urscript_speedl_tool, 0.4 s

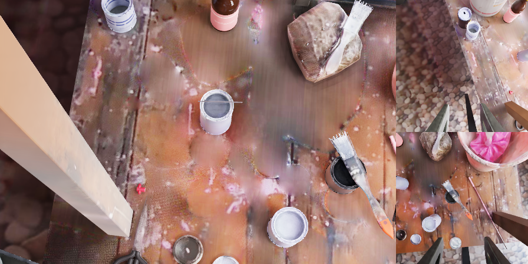R 278 696 137, 9 89 44, 98 -1 -19, 49. L -275 689 329, 21 87 44, 91 -1 -42, 36. Camera 980, 0 96 28, 100 0 0

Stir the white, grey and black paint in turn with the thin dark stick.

speedl(in_tool([-0.115, 0.023, 0.233, 0.37, -0.25, -0.84]), a=5) # right
rq_move(124) # right
speedl(in_tool([-0.002, 0.197, 0.183, -0.65, 0.36, 0.82]), a=5) # left
rq_move(163) # left
